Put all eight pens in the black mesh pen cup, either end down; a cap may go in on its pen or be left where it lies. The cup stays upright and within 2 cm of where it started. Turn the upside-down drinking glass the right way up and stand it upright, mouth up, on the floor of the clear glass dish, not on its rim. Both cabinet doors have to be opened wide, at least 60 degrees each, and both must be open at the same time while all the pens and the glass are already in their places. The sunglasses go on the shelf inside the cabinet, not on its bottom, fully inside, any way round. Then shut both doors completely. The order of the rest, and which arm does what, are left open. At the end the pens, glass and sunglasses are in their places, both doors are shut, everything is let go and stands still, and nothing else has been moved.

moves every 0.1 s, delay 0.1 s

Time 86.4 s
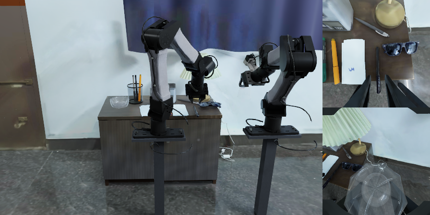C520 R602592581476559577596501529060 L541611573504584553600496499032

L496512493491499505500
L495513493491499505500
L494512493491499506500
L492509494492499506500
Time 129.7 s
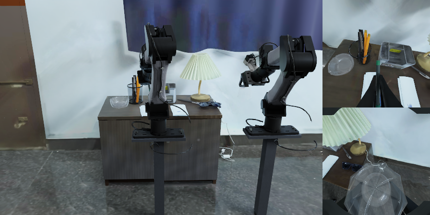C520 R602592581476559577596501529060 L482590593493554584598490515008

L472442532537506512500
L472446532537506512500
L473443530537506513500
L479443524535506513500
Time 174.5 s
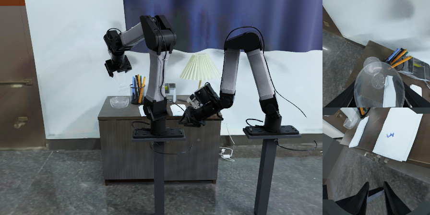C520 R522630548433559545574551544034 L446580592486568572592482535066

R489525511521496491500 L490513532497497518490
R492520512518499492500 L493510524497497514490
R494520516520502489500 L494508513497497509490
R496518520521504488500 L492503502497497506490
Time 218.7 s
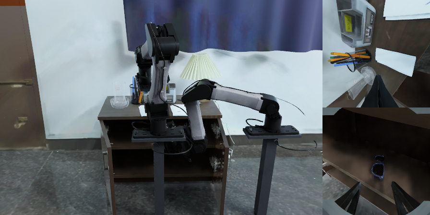C520 R509661569464524590589480541070 L480600579497580560521559422000

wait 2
L500502499
L500502499
L500502499
L500502499
L500502499
L500502499
L500502499
hold
R500499497499497498489 L500502499
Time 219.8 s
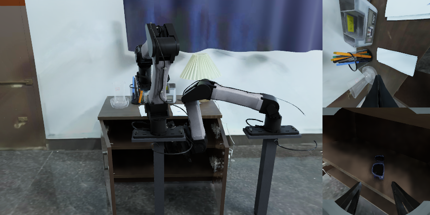C520 R509661569464524590589480541070 L480599580497579561520560422000

R500498494498495496489 L500502499
R498496489497490493480 L500502499
R493491485495485491486
R488486484493482491477 L501502499
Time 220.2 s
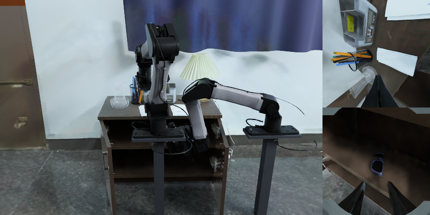C520 R511662567462529588586475545050 L480599580497579561520560422000

R486485484492481490483
R488485485490481489482
R494487486489481488490
R502486482488481487495
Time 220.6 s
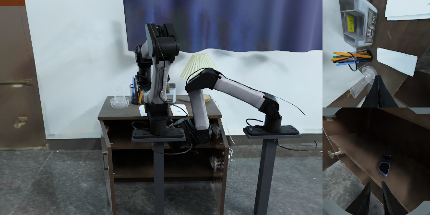C520 R508656562450539577574472562023 L480599580497579561520560422000

R510485481487482487500
R516481479487484488500
R519478476487485489500
R516483481489488492500
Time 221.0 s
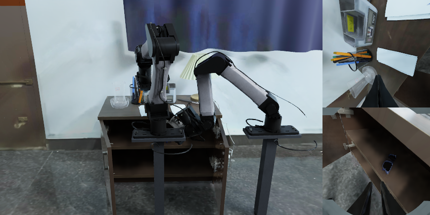C520 R511648555444554563559472576021 L480599580497579561520560422000

R515481482489491493500
R517479482489494492500
R518479483490496493500
R523477486489500494500
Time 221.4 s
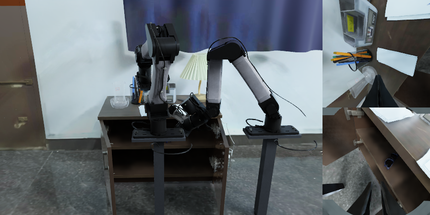C520 R515639550442562553550475583021 L480599580497579561520560422000

R532482487487503493500
R534491489487504492500
R540495492487507492492
R545501496486509491492
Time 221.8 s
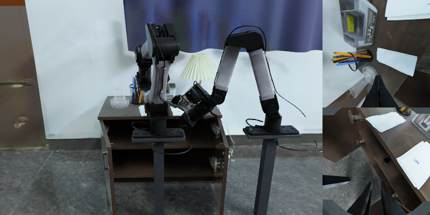C520 R520629546444568548550480585019 L480599580497579561520560422000

R554502499485511490500
R541503500488510493500
R541502499487510494500
R544504497486510493500
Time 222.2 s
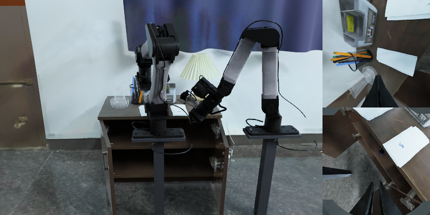C520 R532626546453575546555485582013 L480599580497580561520560422000

R553501499485511492500
R540501498488509494500
R541503496487509493494 L505501500501501500500
R545506494486509492494 L511502501
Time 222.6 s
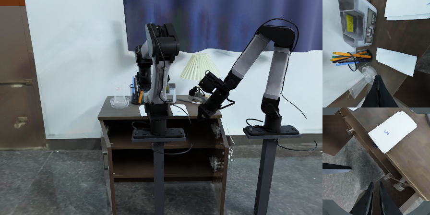C520 R543623547460581543562490578011 L480600579497580560520559422000

R554503495485511491500 L515502502503502501500
R542503494488509493500 L509497504504500502500
R542505491487508492496 L516495505508500504500
R546507490485508491500 L525493508511501505500
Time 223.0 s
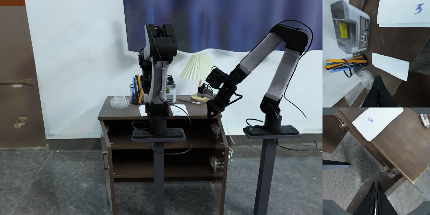C520 R555621548467586540569493572002 L486604578500581558518557420000

R554504492484511491500 L535494508513502505500
R542504491487508493500 L522492510512499504500
R541505488486506493500 L520491511513497504500
R544505486485505492500 L524489513514497504500
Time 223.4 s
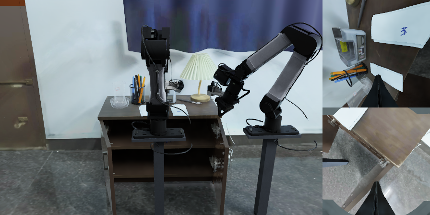C520 R567619549475590535576496564000 L497606577501579562510561422000

R551503489484508492500 L534491512515498505500
R538502488487504494500 L523489512514497503500
R536501486486503494500 L520490515514495503500
R537499487485504494500 L522494517513495503500
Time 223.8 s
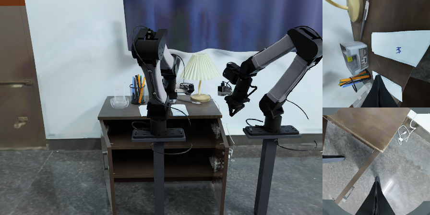C520 R580619548484595527582497557000 L509607577500573568504568427000

R544495490485507494500 L533498517513498504500
R530494492489504497500 L523495515512497502500
R529493491489502497500 L522493517513496501500
R533493490488503497500 L526492519514496501500
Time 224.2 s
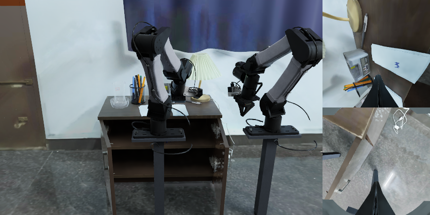C520 R592619547492598519587498549000 L519610579499569572498572431000

R541491492486506497500 L537496519513498502500
R529493492489503498500 L528491518512498501500
R524495490488501498500 L529485527514497499500
R524496488487501498500 L533482533515497498500
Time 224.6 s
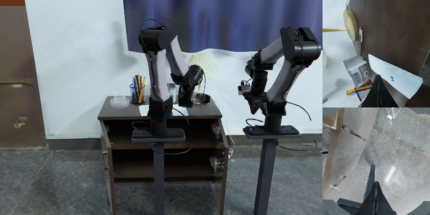C520 R604617547497599513591497541000 L527615579497567574492574433000

R532495490486505498500 L543488535514499499500
R524496492489503499500 L538490539511499498500
R514497491491500499500 L528490541509497497500
R506498491493498500500 L520489541508497497500
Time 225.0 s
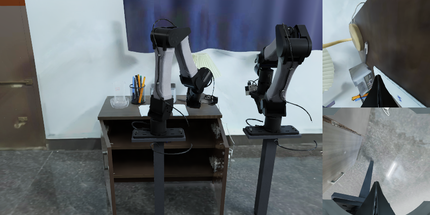C520 R612616547499600505593499536000 L538617586497563578489577437000

R504498491494499500500 L516490536507498497500
R504498493494500500500 L511492531506498498500
R503498493494501500500 L508492528504499499500
R503498493494501500500 L507492526504499499500
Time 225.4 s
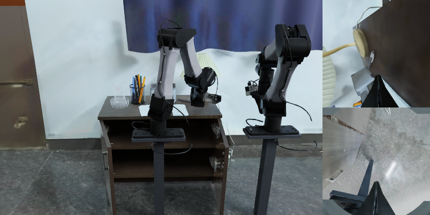C520 R613616546499600504592499538000 L543618593497561579491578439000

R503499493495501500500 L506492524503499499500
R503499493495501500500 L505494522
R502499494496501500500 L505495520
R501499496497501500500 L505496520
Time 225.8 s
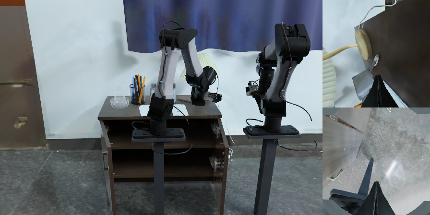C520 R613616546499600502593500538000 L544618597496561579492579439000

R501499497 L505496519501501499500
R500500498 L505494517
L504493514
L504494511
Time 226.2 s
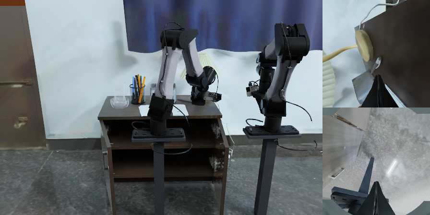C520 R614615545499600499593501537000 L544618599496561579492579439000

L504495510
L503495510
L503495510
L502496509
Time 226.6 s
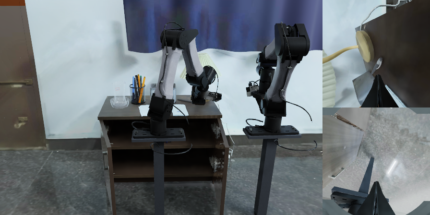C520 R614615544499600499593501537000 L545618600496561579492579439000

L501498506
L501499503
hold
hold
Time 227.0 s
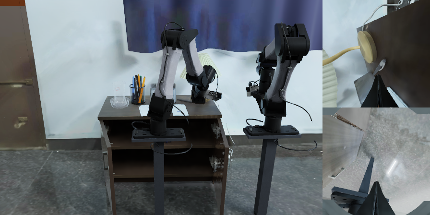C520 R614615544499600499593501537000 L545617602497561580492579439000

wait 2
L500500502
L500501503
L499502506
L499502508
L500500508
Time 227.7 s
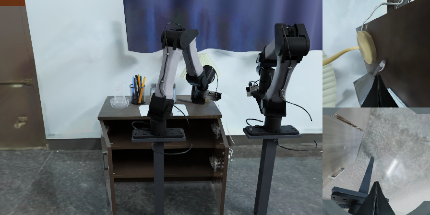C520 R614615544499600499593501537000 L545618603496561579492579439000

L501500508
L501500508
L501500508
L500502507
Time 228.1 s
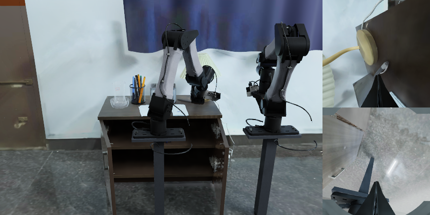C520 R614615544499600499593501537000 L544619605496561579492579439000

L501502507
L502504506
L503505505
L503505504
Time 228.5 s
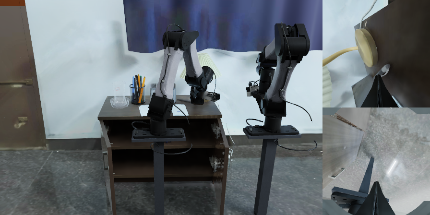C520 R614615544499600499593501537000 L544621607496561579492579439000

L503505503
L502505502
L501507500
L500509499
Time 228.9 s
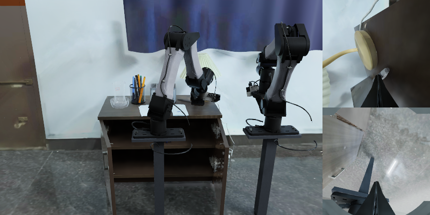C520 R614615544499600499593501537000 L545622608497560580493580440000

L499511498
L498513497
L497515495498500502500
L496516494497500502500
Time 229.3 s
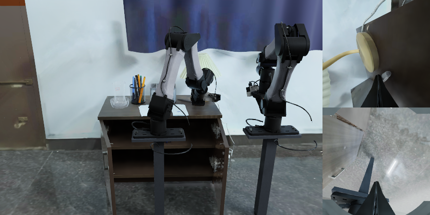C520 R614615544499600499593501537000 L546622609498558582494581442000

L495516493496500503500
L495516492495500503500
L494515491495500504500
L494515491495500504500
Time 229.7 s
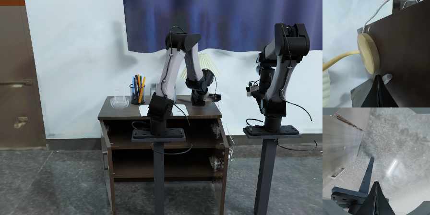C520 R614615544499600499593501537000 L546622610498557582495582443000

L494515491495500504500
L494515491495500503500
L494515491495500503500
L494514491495500504500
L500500500500500500500
hold
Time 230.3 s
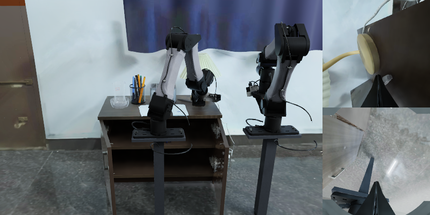C520 R614615544499600499593501537000 L546622610499556583495582444000

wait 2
L500501497500501500500
L500501494500502500500
L500502488500504500500
L500503482500506500500
L501503476499508500500
L501502473498510501500
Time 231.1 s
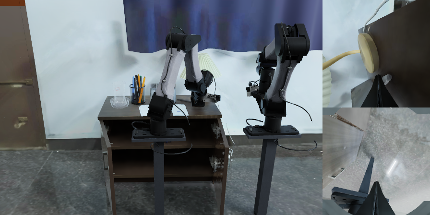C520 R614615545499600499593501537000 L546622609500554584495584446000

L505503469496512501500
L509503467496514501500
L514503467496514500500
L518502467496514500500
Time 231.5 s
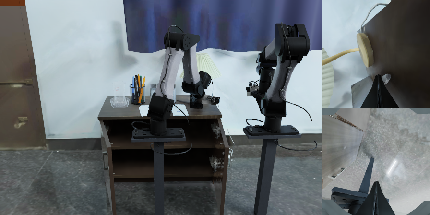C520 R614615545499600499593501537000 L545622603505553585490585448000

L522502468496513499500
L524502469496513499500
L522501472497511499500
L519500475497510499500
